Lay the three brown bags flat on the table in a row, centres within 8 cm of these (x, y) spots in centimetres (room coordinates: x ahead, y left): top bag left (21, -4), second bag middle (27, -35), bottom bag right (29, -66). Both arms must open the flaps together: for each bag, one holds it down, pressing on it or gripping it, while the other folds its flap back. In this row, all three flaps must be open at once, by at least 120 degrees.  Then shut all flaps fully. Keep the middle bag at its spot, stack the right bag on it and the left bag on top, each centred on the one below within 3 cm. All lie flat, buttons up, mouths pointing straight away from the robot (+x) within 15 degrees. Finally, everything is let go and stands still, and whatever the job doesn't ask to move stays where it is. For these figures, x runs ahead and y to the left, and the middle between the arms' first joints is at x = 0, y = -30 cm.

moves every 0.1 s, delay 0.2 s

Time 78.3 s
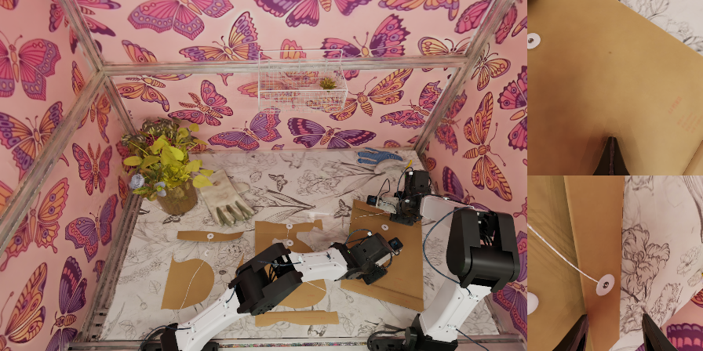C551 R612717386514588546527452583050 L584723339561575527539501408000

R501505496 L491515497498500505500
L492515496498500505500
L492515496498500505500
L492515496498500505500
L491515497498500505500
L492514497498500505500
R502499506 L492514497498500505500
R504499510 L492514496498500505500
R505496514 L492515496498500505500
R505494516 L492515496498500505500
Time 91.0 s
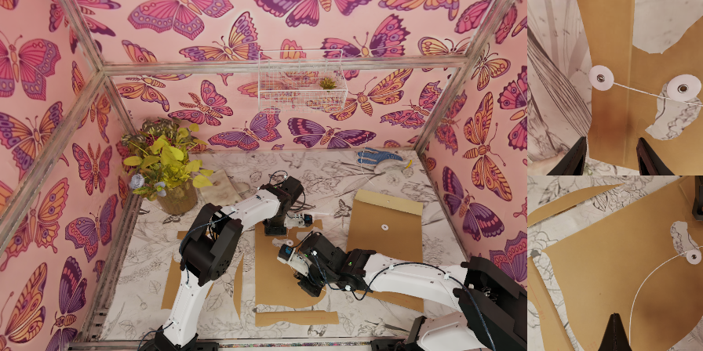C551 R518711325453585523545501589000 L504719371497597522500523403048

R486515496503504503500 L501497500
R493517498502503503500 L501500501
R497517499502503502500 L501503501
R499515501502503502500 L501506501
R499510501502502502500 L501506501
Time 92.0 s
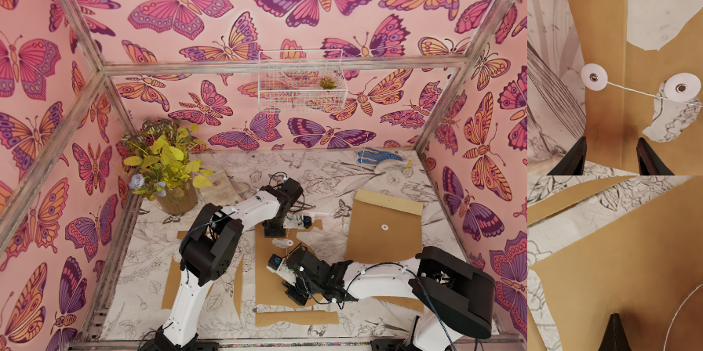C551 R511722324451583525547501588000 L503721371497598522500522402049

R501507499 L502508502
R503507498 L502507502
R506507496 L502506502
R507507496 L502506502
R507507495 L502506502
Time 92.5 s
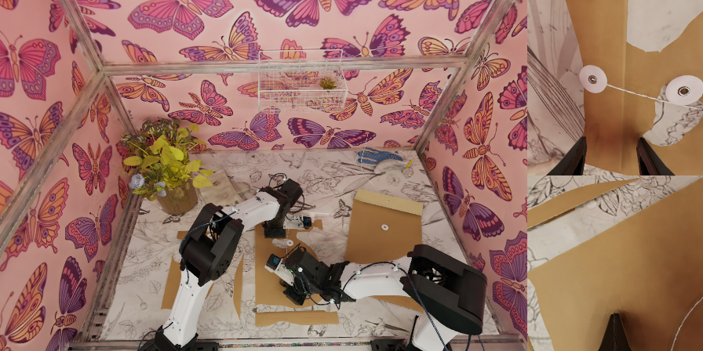C551 R509723325449582527548501588000 L503722371497597523500523403049

R507507495 L501506501
R508507495500501497500 L500506500
R508507495499501497500 L500505499
R508506495498501496500 L500504499
R508506495498500496500 L500504499
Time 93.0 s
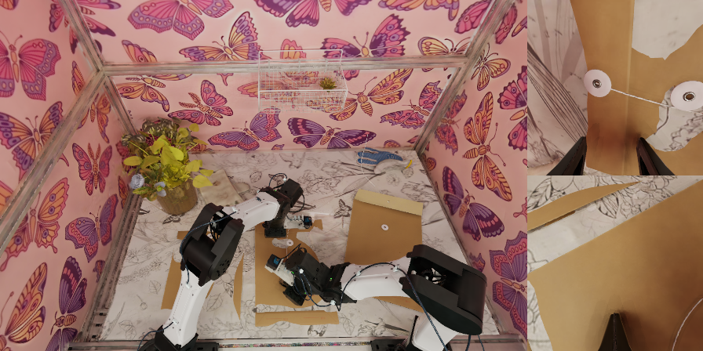C551 R509723325448580528548500588000 L504722372498597524500524403049

R508506495498500496500 L500504499
R507506496498500497500 L500504499
R507505496498500497500 L500503499
R506505496498500497500 L499503499
R506505496498500497500 L499503499
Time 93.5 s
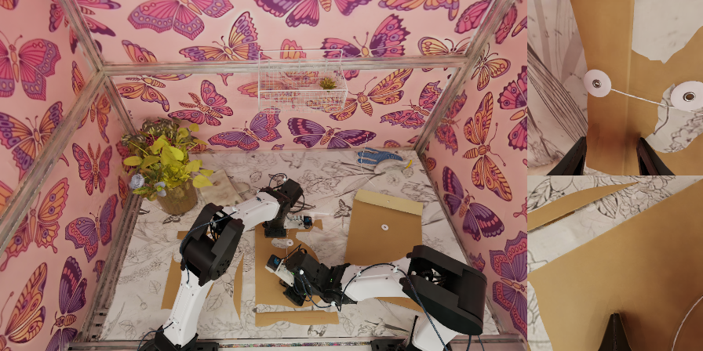C551 R509723325448580529549500587000 L504722372498597524500524403049

R505505497498500497500 L499503499
R505505497498500497500 L500503499
R504505497499500497500 L500503499
R504505497 L499503499
R504505497 L499503500
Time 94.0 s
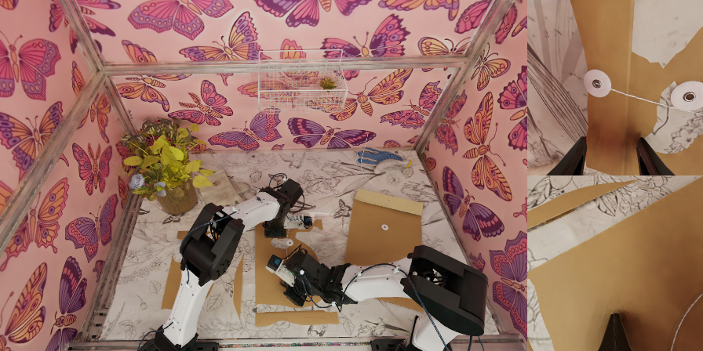C551 R509723325448581529549500587000 L504722372498597524500524403049

R504505498 L499503500
R504505498 L499503499
R504505497 L500503499
R504505497 L500503499
R504505498 L499503499
R504505498 L499503500
R504505498 L499503500
R504508497 L500503504
R504511498 L500504509500499500500
R504511498 L499504513
R504511498 L498505515
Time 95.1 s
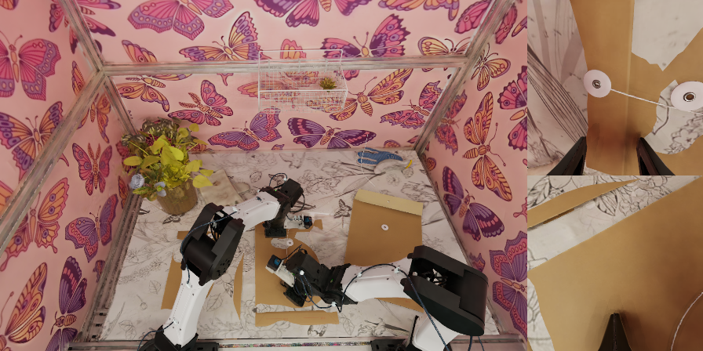C551 R510723325449581529549500587000 L504722372498597523500523403049

R504511498 L497505516
R504511498 L496505517
R504511498 L496505517
R504511498 L496504521
R504511498 L496503522503499499500
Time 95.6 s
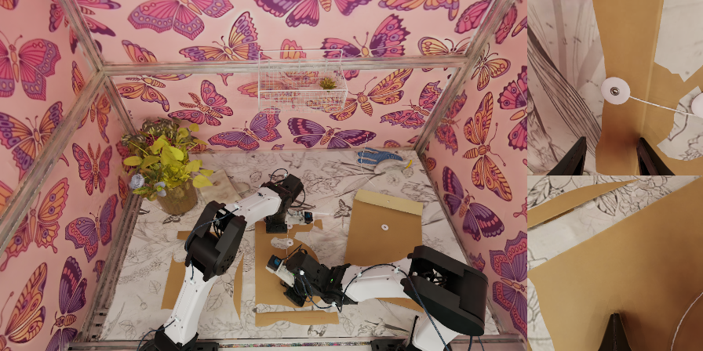C551 R510723325448581529549500587000 L505722375498598521501521402049

R504511498 L496501523504499499500
R504511498 L496497524506498499500
R504511498 L496494525507498499500
R504511498 L496491526508498499500
R504511498 L496487526508498499500
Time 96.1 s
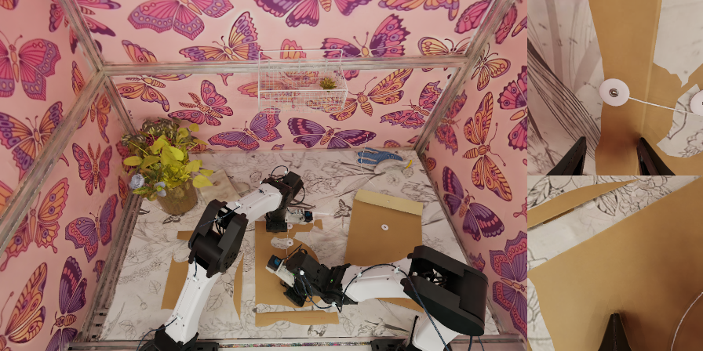C551 R510723325448581529549500587000 L505723375498599516500516401049

R504511498 L496483526509498499500
R504511498 L496479527509498498500
R504511498 L496474527510498498500
R504511498 L496469528510498498500
R504511498 L496464528511498498500
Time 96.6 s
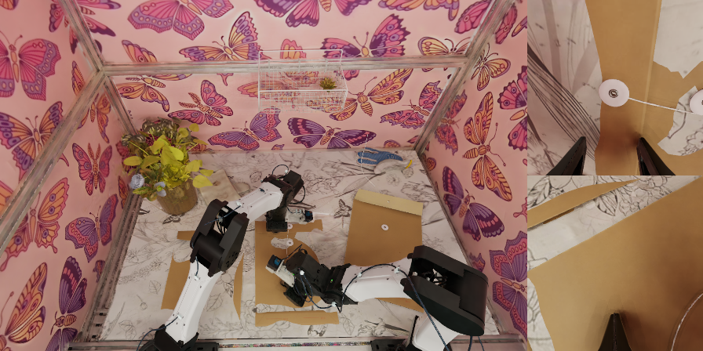C551 R510723325448581529549500587000 L505723375497599513499513401049

R504511498 L496459528511498498500
R504511497 L496459522512498497500
R504511498 L496459515512498497500
R504511498 L497464506512498497500
R504511498 L497464499512498497500
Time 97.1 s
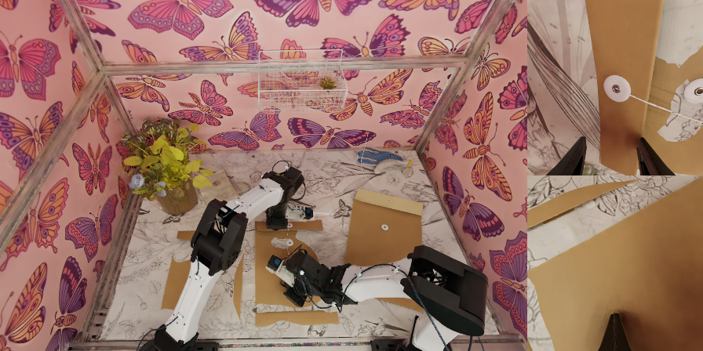C551 R510723325448581529549500587000 L505720376496599512499512401049

R504511498 L499464497511498497500
R504511498 L502467496516498496500
R504511498 L506470497520499495500
R504511498 L506473496522499495500
R504511498 L510469506520499494500
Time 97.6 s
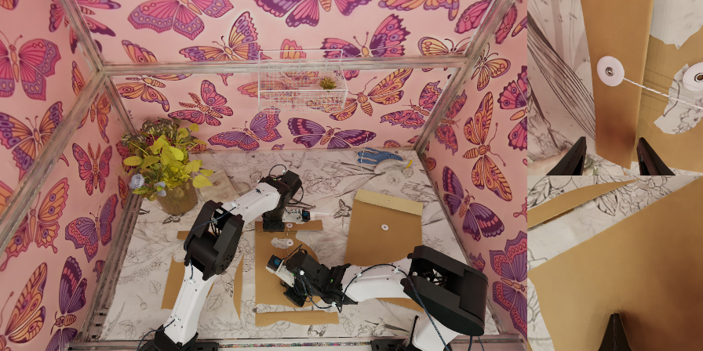C551 R510723325448581529549500587000 L501719373493598518500518402049

R504511498 L511469514520498493500
R504511497 L509471516519498493500
R504511497 L507474511519498494500
R504511498 L507475509518499494500
R504511498 L508475510516499494500
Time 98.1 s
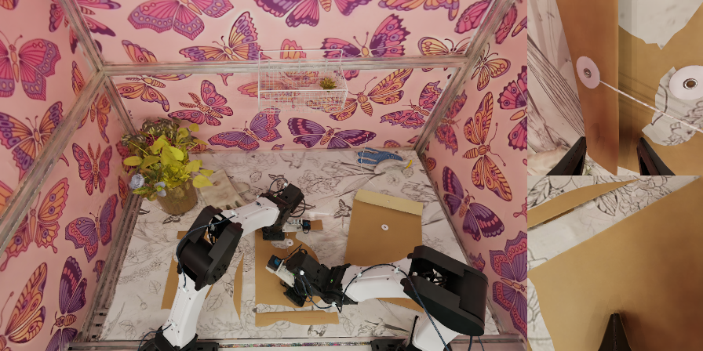C551 R510723325448581529549500587000 L502721370493595532498532405049

R504511498 L508475510512498494500
R504511498 L507476510509498494500
R504511498 L506476507507499495500
R504511497 L505477505506499495500
R504511497 L504477504506499495500
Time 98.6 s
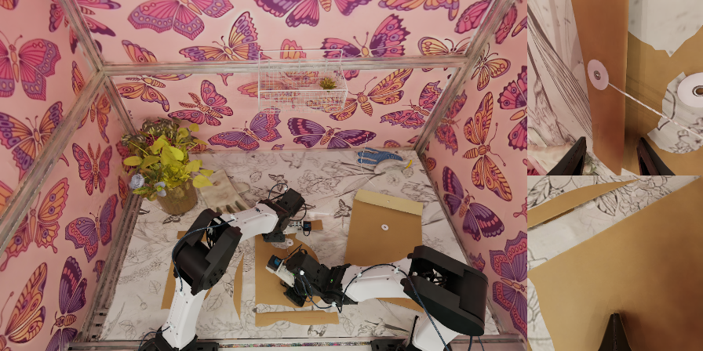C551 R510723325448581529549500587000 L502721372494591541499541409049

R504511498 L504478504505499496500
R504511498 L504479504505499496500
R504511498 L504486503503500497500
R504511498 L502494502
R504511498
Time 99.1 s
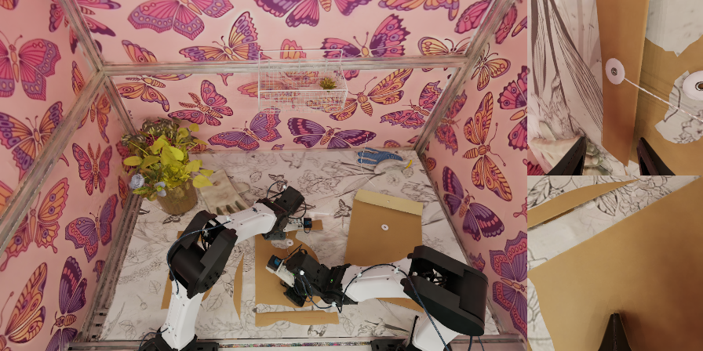C551 R510723325448581529549500587000 L503716373497589545501545411049

R504511498
R504511498
R504511498
R504511498 L500506500
R504511498 L500509500
R504511498 L500512500
R504511498 L499515499
R504511498 L498518498
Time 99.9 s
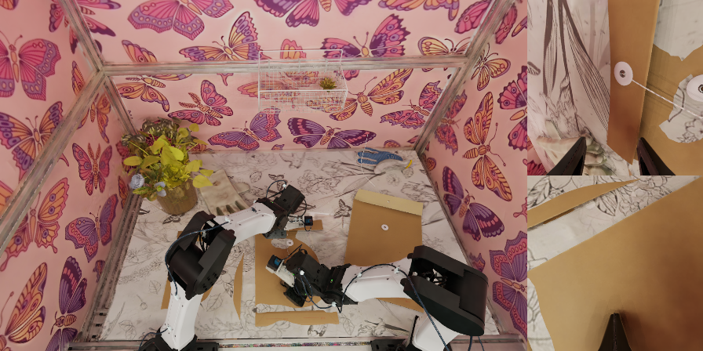C551 R510723325448581529549500587000 L504715373498588547502547412049

R504511498 L498520498
R504511498 L498522499498500502500
R504511498 L497522498497500502500
R504511498 L496522497497500503500
R504511497 L496521496496500503500
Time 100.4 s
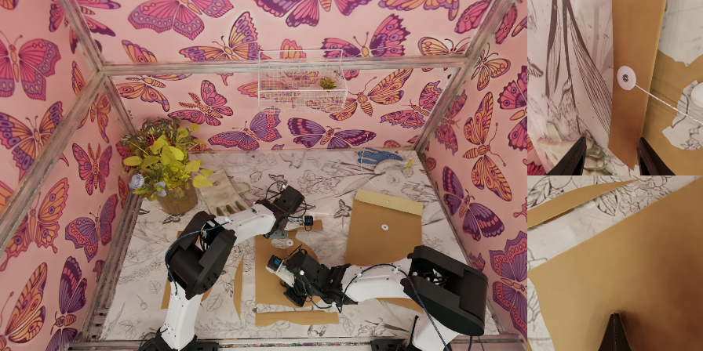C551 R510723325448581529549500587000 L505715374500588548502548412049

R504511497 L495520496496500503500
R504511498 L496520496496500503500
R504511498 L496519496496500503500
R504511498 L496517496497500503500
R504511498 L497510497
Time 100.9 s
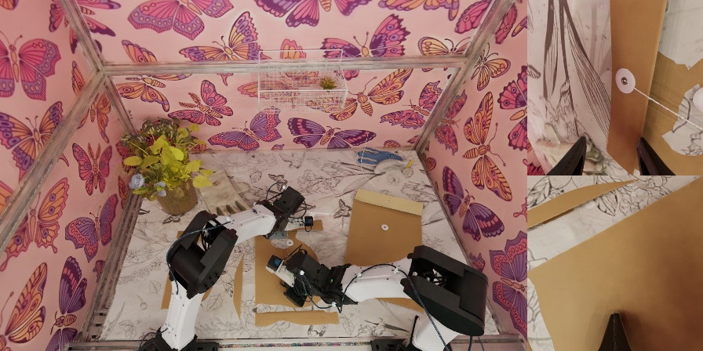C551 R510723325448581529549500587000 L505717374499588548502548412049

R504511497 L499503499
R504511498
R504511498
R504511498
R504511497
R504511498
R504512498 L499500505
R504513498 L499499510
R504513497 L500497514
R504513498 L501494516
